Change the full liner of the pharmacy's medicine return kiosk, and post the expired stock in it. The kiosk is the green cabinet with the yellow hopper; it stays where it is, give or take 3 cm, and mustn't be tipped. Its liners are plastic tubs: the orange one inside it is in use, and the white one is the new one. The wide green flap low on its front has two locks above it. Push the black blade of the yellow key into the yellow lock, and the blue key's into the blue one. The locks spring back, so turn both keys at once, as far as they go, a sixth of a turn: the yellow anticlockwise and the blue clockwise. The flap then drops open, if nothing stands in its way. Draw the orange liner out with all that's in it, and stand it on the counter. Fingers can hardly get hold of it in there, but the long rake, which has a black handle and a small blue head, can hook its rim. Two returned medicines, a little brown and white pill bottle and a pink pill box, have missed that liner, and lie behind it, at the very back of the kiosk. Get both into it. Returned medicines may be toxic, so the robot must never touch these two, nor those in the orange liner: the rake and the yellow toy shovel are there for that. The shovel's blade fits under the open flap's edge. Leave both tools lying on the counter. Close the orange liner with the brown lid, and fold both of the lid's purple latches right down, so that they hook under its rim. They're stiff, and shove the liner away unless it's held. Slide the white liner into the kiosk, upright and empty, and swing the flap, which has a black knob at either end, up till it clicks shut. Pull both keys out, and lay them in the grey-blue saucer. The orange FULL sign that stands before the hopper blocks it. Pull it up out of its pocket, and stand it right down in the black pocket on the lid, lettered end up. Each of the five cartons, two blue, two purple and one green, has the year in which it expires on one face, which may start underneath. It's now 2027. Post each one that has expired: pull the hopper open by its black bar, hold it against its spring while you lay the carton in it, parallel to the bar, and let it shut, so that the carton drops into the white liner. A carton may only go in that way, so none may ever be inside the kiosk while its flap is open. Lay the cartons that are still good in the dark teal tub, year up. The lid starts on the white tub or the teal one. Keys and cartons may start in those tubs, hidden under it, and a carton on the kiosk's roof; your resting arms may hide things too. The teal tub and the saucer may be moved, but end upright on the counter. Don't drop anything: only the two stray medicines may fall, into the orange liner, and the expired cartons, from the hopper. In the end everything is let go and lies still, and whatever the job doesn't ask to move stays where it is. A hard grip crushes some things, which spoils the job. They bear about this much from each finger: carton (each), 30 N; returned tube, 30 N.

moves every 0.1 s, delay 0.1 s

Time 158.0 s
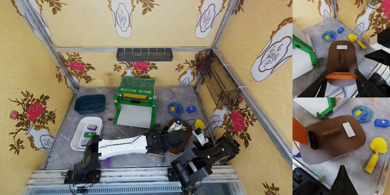C550 R576695323466575557585499553000 L544670329549562561578501437060

L500501500
L501504501500499500490
L502507501
L503509501500498500490
L503509501
L503509500
L503509500
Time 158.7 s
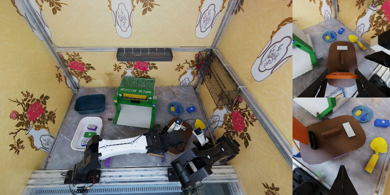C550 R576695323466575557585499553000 L544670329549562562579500439060

L503510499
L503510499
L503510499
L503510499
L503510499
L502508499
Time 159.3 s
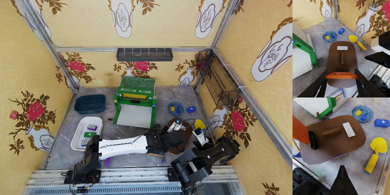C550 R576695323466575557585499553000 L544671329548562562579500439060

L501504499
hold
L500498499
hold
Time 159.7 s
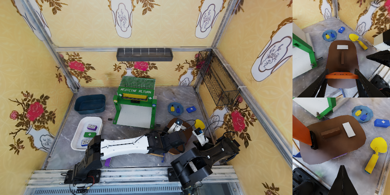C550 R576695323466575557585499553000 L545673329547562562579501439060

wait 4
L501500499
L502502499
L502505499
L502507500
L501511500
L500514500
L499513500
L500508500
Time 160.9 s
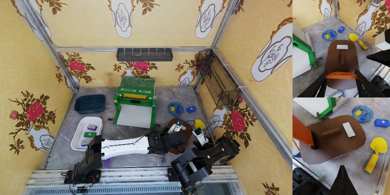C550 R576695323466575557585499553000 L545674330548562562579500439060

L500507500
L500507500
L500507500
L500507500
L500507499
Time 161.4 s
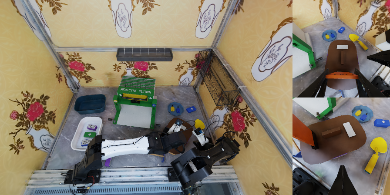C550 R576695323466575557585499553000 L545674330548562563580500439060

L499507498
L499507498
L499506498498502502490
L498506498498502502490
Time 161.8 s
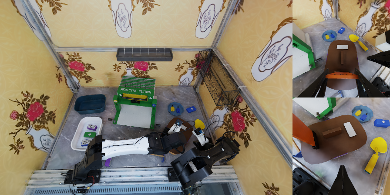C550 R576695323466575557585499553000 L546675330548561563580500440060

L499503498
hold
L500496500
L500496500
